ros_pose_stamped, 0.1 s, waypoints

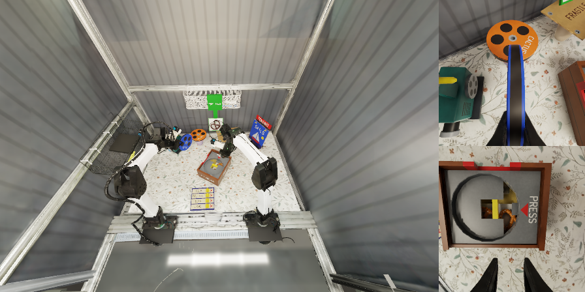R 359 -89 193, 12 26 -96, 88 -48 -2, 29. L 475 220 199, 60 -44 -67, -55 -83 4, 14. Camera -135 -67 901, 63 1 -78, -2 -100 -2
right_pose: {position: {x: 0.3592, y: -0.0888, z: 0.1935}, orientation: {x: -0.851, y: -0.505, z: -0.121, w: 0.082}}
right_gripper: {position: 0.0295}
left_pose: {position: {x: 0.4746, y: 0.2197, z: 0.1991}, orientation: {x: 0.876, y: -0.255, z: 0.385, w: 0.138}}
left_gripper: {position: 0.0139}

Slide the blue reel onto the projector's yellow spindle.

right_pose: {position: {x: 0.3591, y: -0.0893, z: 0.1937}, orientation: {x: -0.852, y: -0.503, z: -0.120, w: 0.078}}
right_gripper: {position: 0.0300}
left_pose: {position: {x: 0.5013, y: 0.2440, z: 0.2161}, orientation: {x: 0.867, y: -0.246, z: 0.401, w: 0.163}}
left_gripper: {position: 0.0000}
